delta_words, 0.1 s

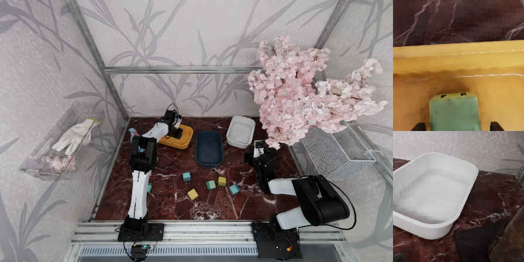R 333 760 492, 11 28 95, 98 -20 -5, 93. L -129 841 671, 18 87 45, 94 -1 -35, 52. Camera 879, 0 77 64, 100 0 0

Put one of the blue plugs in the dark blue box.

L left 17 up 68 near 41 tipnear 2 ccw 2 tipleft 1 open 16
